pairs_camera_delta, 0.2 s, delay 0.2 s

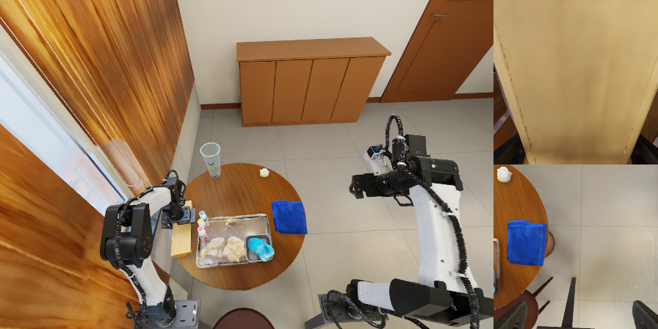R 380 76 667, -1 25 97, 100 -5 3, 94. L -277 260 912, 3 67 75, 99 -14 9, 90. Camera 871, -3 -66 -75

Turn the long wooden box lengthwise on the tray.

R: position x=+0 y=+0 z=+0 grip=+1 | L: position x=+0 y=-1 z=+1 rotation rx=+0.2 ry=+0.0 rz=+0.0 grip=-29
